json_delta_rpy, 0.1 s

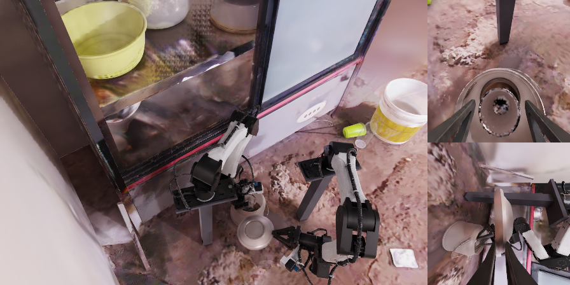R -135 -2 280, 55 80 -24, 14 20 97, 15. L 82 13 150, -18 -64 -74, -96 28 0, 79. Camera -484 321 1423, 57 -15 -81, -25 -97 0

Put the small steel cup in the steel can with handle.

{"right": {"grip": 0.11}, "left": {"position": {"x": -1.8, "y": 1.7, "z": 12.1}, "rotation": {"roll": 0.4, "pitch": 0.6, "yaw": -0.3}}}
